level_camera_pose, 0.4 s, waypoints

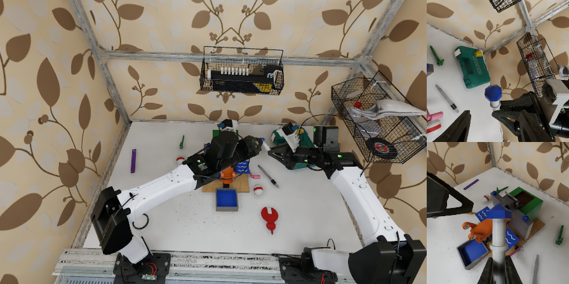R 222 594 449, -75 47 47, 59 15 79, 13. L 147 552 451, 72 27 64, 53 -81 -26, 58. Camera 879, 1 77 64, 100 -1 0
R556648362425547547559515579013 L537638363572527564553419474058

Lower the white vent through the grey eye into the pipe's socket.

R555646363424543549558511581000 L537637363572525564552418474058
